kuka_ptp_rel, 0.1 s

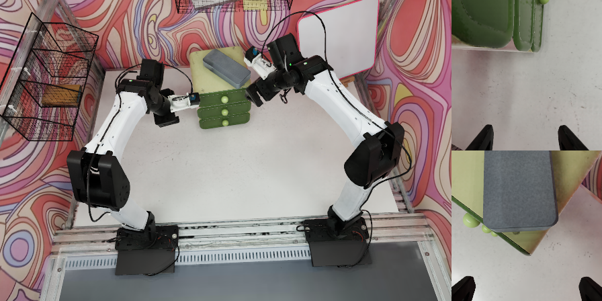R joints 27 101 100 -52 -5 -15, 403 -75 252, 50 38 -78, 68 -73 8, 94. L joints -12 91 82 -56 8 70, 364 204 186, 37 -21 -90, -93 -15 -34, 59. Camera -188 39 933, 47 0 -88, -4 -100 -2

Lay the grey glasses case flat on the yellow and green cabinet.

R: PTP_REL {A1 0.03, A2 -0.10, A3 -0.11, A4 0.06, A5 0.02, A6 0.02}
R: GRIP(94.7)
L: GRIP(58.8)
